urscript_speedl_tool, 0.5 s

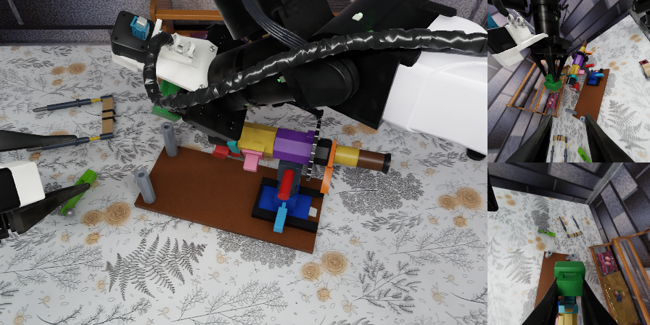R -69 322 331, -64 63 44, 22 -39 89, 30. L -177 328 235, 80 29 53, 20 69 -69, 49. Camera 590, 1 81 59, 100 -1 0

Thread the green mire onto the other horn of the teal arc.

speedl(in_tool([-0.016, -0.002, -0.003, 0.00, 0.03, 0.00]), a=5) # right
rq_move(255) # right
speedl(in_tool([0.000, 0.000, 0.000, 0.00, 0.00, 0.00]), a=5) # left
rq_move(122) # left
